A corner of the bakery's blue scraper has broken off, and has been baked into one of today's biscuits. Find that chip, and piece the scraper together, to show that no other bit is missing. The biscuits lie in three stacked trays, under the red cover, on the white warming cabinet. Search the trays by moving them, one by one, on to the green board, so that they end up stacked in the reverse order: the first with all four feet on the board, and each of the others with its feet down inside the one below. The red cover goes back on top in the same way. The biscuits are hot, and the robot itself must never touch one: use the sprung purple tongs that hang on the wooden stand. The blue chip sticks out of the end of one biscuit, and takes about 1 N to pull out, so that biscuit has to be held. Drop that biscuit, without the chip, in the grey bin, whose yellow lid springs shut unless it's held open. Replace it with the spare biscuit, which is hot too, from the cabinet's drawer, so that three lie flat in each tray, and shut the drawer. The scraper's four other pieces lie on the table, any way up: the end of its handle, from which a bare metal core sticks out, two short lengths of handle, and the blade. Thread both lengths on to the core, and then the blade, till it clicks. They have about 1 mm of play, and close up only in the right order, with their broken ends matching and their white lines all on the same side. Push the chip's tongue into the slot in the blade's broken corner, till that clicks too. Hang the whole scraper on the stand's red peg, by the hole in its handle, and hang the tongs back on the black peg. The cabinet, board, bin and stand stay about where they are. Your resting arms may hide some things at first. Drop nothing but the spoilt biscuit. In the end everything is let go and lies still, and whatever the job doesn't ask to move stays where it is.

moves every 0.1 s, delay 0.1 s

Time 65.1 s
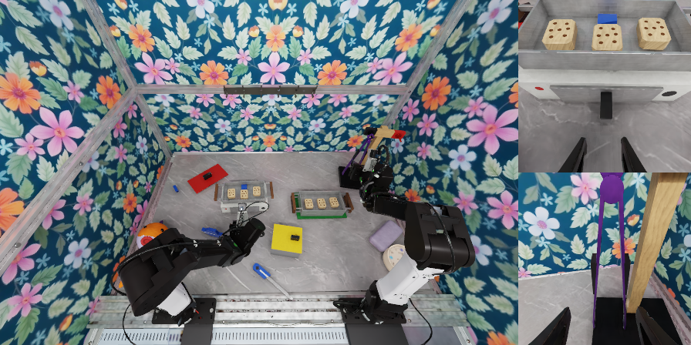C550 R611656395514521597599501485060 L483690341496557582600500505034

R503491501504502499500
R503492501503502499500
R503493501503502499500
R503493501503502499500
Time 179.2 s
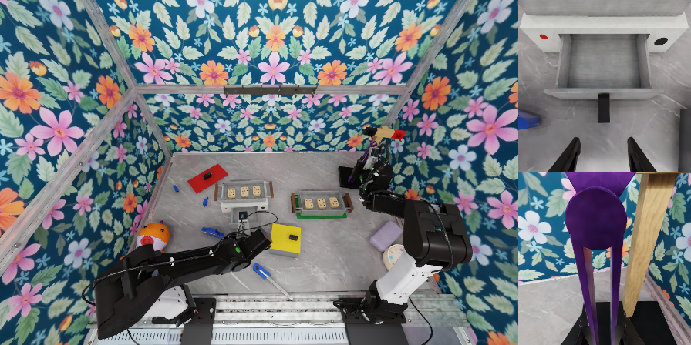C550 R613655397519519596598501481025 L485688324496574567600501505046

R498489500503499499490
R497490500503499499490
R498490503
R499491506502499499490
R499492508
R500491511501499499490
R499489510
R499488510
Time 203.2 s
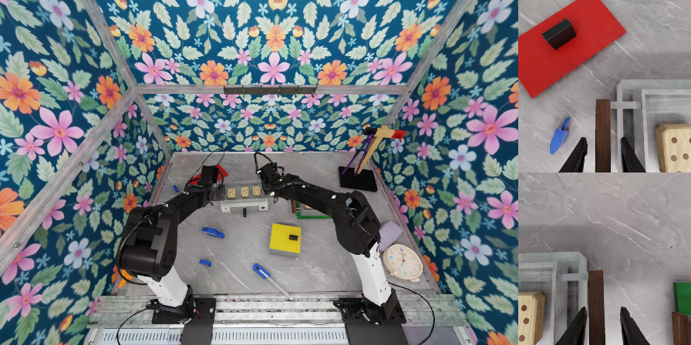C550 R514684377498582557600500504031 L451684372497582557600500505033

hold
hold
hold
hold
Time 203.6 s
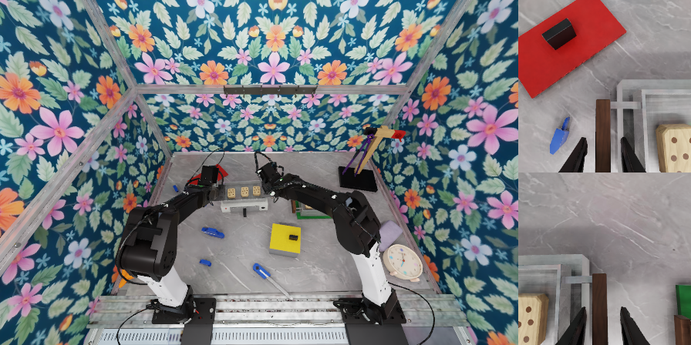C550 R514683377496582557600501505031 L451684372497582557600500505033

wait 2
R498502497
R496503496500499500500
R496503496
R498503497
R498504495
R498504495
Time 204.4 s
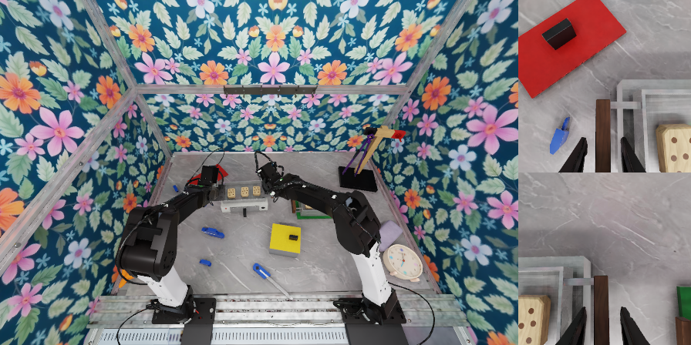C550 R513683378496581558600502505031 L451684372497582557600500505033

R499504495
R499504495
R499504495
R499504495
R499504495
R499504495
R499504495
R498502496
R498500498
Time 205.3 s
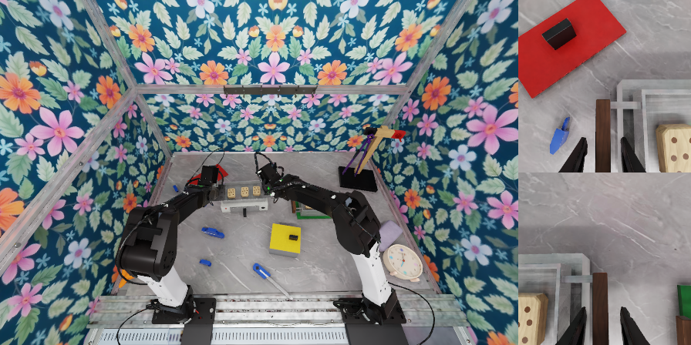C550 R514684377496582557600501505031 L451684372497582557600500505033

hold
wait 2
R499499499500500500495 L500500500500500500495
R499499499500500500495 L500500500500500500495
R499499500500500500494 L500500500500500500494
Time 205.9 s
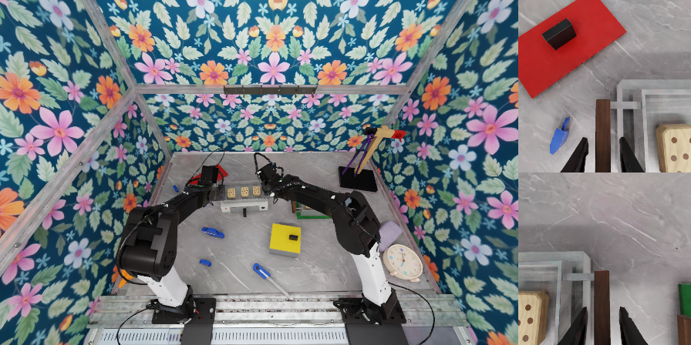C550 R513684377496582557600501506028 L451684372497582557600500505030

R500499500500500500494 L500500500500500500494
R500499500500500500494 L500500500500500500494
R499500500500500500494 L500500500500500500494
R499499500500500500494 L500500500500500500494
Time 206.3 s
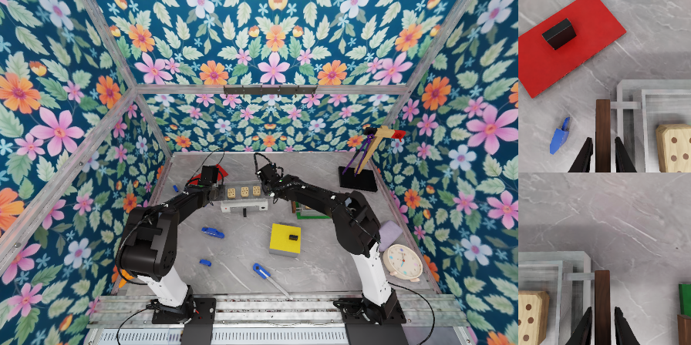C550 R513684376496582557600501506019 L451684372497582557600500505021

R500499500500500500494 L500500500500500500494
R499499500500500500494 L500500500500500500494
R499499500500500500495 L500500500500500500494
R500499500500500500495 L500500500500500500495
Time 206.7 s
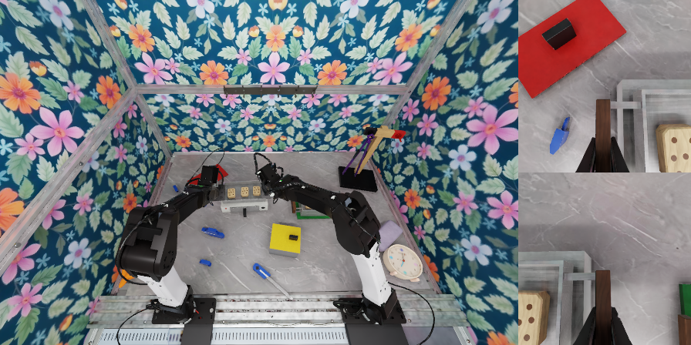C550 R513684376496582557600501506012 L451684372497582557600500505013

R500499500500500500495 L500500500500500500495
R500499500500500500495 L500500500500500500495
R500499500500500500507 L500500500499500500495
R500491500 L500492500500500500507
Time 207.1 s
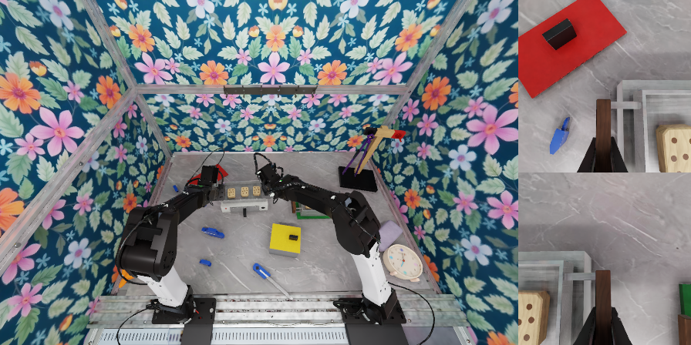C550 R513684376496582557600501506012 L451684372497582557600500505012

R501483500 L500483499
R502475501 L501475499
R504467502 L503468499
R508461504 L507461500
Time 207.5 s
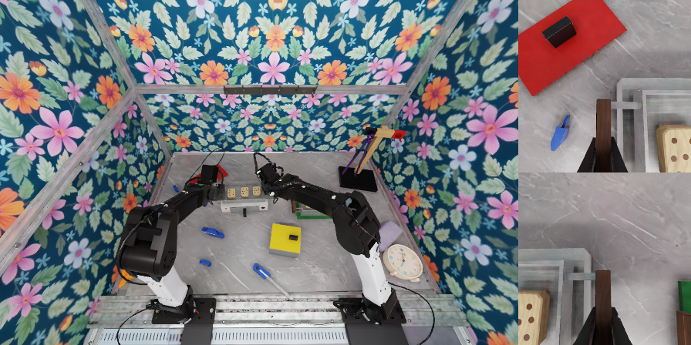C550 R513683376496583555600501506012 L451683371497583555600500505012

R513457504503501500500 L512457500503501500500
R526457502503501500500 L525459499503501500500
R538458500503501499500 L537461499504501499500
R548466498503501499500 L547468497504501499500
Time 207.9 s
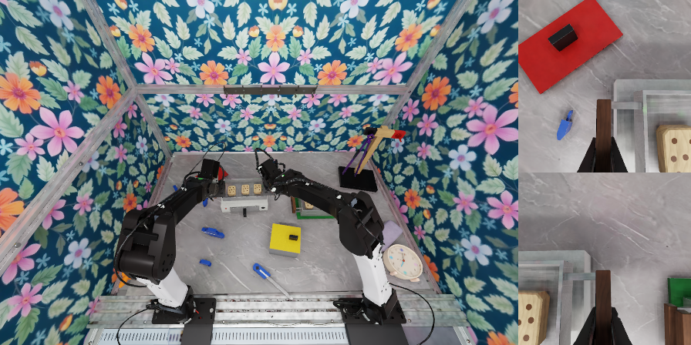C550 R516677375496584554600501505012 L453677371497584553600501505012

R550474497503500500500 L549476495504501499500
R543481498504500501500 L542481495504500500500
R541484500504499501500 L541485497503500500500
R542485502505499500500 L542487499503500500500
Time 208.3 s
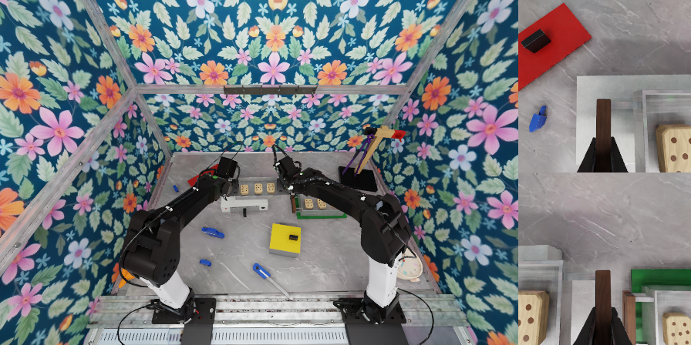C550 R530673372497584554600501503012 L468673369498584555600500503012

R543485503505499500500 L543489500
R545485502505499499500 L545489499503499499500
R546485502505499499500 L545489498503499499500
R543485501505499499500 L543489498503499499500
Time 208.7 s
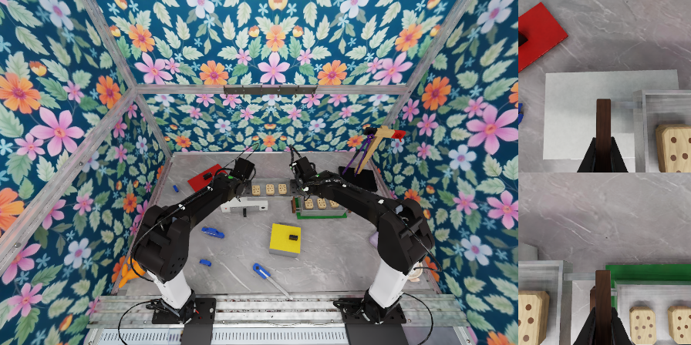C550 R543673371498585553600501502012 L481672368499584555600501502012

R544485501505499499500 L543489498503499499500
R545486501505499500500 L544489497
R543486501505499500500 L542489498
R544486501505499500500 L543490497
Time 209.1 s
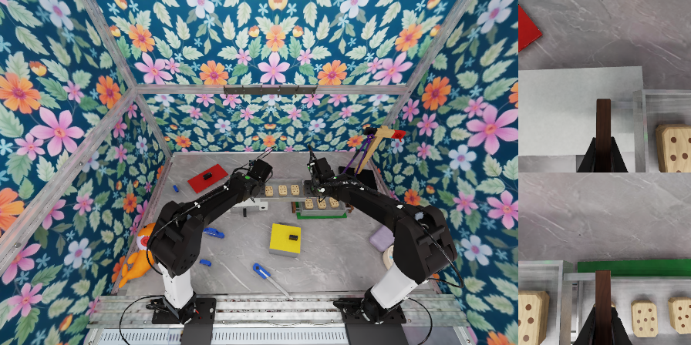C550 R557673369498585553600501501012 L494672367500584555600500500012

R543486501506498500500 L542490496
R541487500506498500500 L540490496503498500500
R542486500506498499500 L541490496
R542486501506498499500 L541490496502498500500
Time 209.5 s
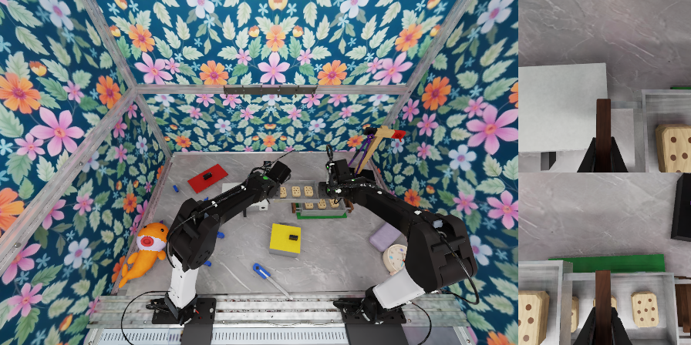C550 R571673367499585553600501500012 L508672366500584555600500499012

R540486501506498499500 L538490497502498500500
R540489500506498499500 L539493495502498500500
R540491500506497499500 L539495494502498500500
R536491501506497499500 L534495494502497500500
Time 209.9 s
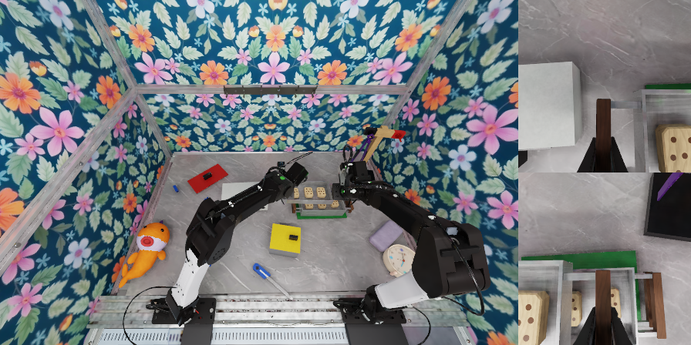C550 R585674366500585553600502498012 L522672365501584555600500497012

R533493502506497499500 L532498495503497500500
R528494502506497499500 L526499495503497500500
R525495503506497499500 L523500496503497500500
R518493504506497499500 L516498497503497500500
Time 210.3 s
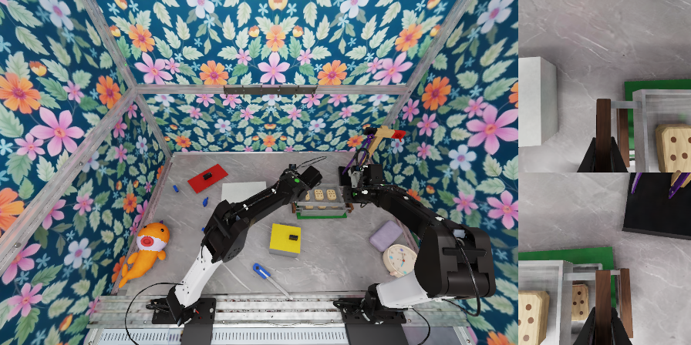C550 R595676364500585553600502498012 L532675364502584554600500497012

R513495505507497499500 L511499498503497500500
R510497506507497499500 L507500499503497501500
R509499506506497499500 L507502500503497501500
R509497507506497499500 L507502501503497500500
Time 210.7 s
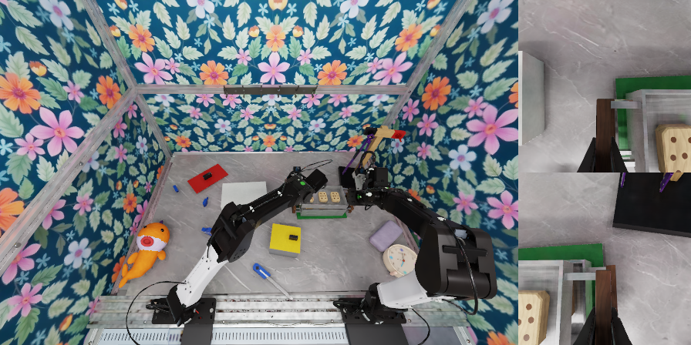C550 R599679363500585553600502498012 L536677363502584554600500497012

R507496508506497499500 L504500501504497500500
R504498508505497499500 L502501501504497501500
R503500508505498499500 L501503502504497501500
R503503507505498499500 L501506501503498501500
